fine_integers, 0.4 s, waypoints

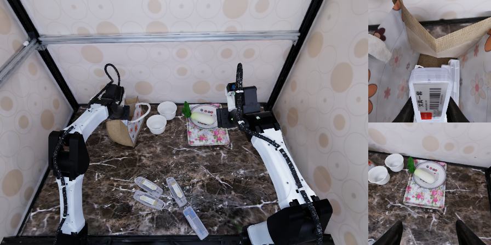R 393 -236 303, 74 12 -66, 17 -99 1, 71. L 565 232 123, 57 1 -82, -4 -100 -4, 39. Camera -137 -69 882, 65 0 -76, -1 -100 0
39323,-23589,30296,-28004,-2498,-12684,7073,56532,23184,12269,-29716,756,-9318,3896

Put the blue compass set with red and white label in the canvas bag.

39353,-23572,30321,-28002,-2499,-12684,7188,57867,23497,14924,-28985,790,-11021,1536
